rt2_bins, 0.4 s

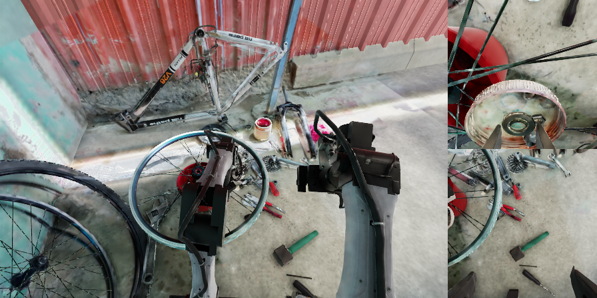R 279 -180 423, 48 0 -87, -3 -100 -1, 92. L 379 102 204, 4 11 -99, -80 -59 -9, 31. Camera -64 49 924, 68 4 -73, 3 -100 -3

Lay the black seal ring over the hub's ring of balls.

0 128 128 128 128 128 128 0 148 141 145 121 127 166 175
